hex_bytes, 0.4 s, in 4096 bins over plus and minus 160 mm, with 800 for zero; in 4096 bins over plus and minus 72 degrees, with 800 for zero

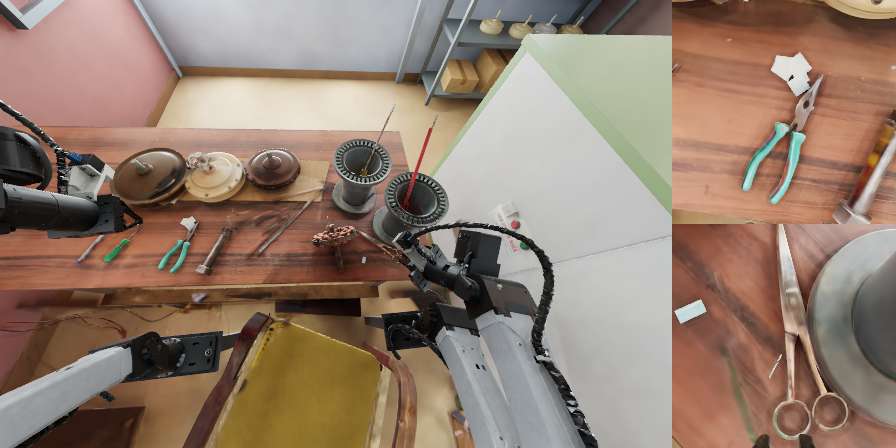R 208 525 140, -38 80 47, 66 -12 74, 14. L -425 405 182, -6 95 32, 98 0 18, 29. Camera 588, 4 91 42, 100 -5 0

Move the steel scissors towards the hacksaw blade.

7F882F96E7F88087FCDD6800800800800800800AE4
